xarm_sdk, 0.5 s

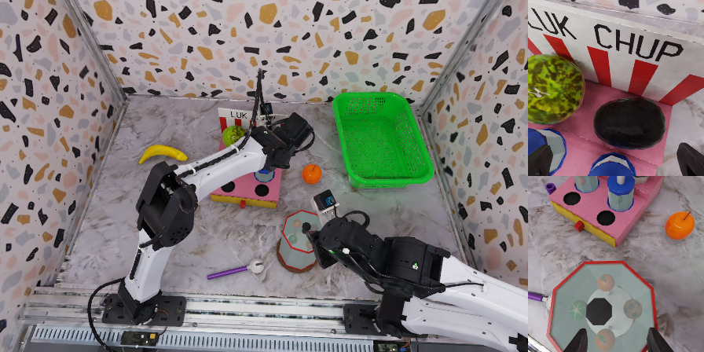R 156 -111 199, 61 35 -71, 49 -87 -1, 44. L 434 19 153, 71 18 -68, 24 -97 -1, 94. Camera -102 14 843, 53 0 -85, 4 -100 2
right.set_servo_cartesian([156.0, -111.3, 198.8, -179.4, -44.6, 29.0])
right.set_gripper_position(399)
left.set_servo_cartesian([434.3, 18.8, 152.7, -179.2, -46.8, 13.4])
left.set_gripper_position(850)

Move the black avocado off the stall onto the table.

right.set_servo_cartesian([147.3, -102.5, 201.5, -179.5, -44.0, 29.7])
right.set_gripper_position(393)
left.set_servo_cartesian([438.1, 3.8, 146.5, -179.6, -46.2, 13.8])
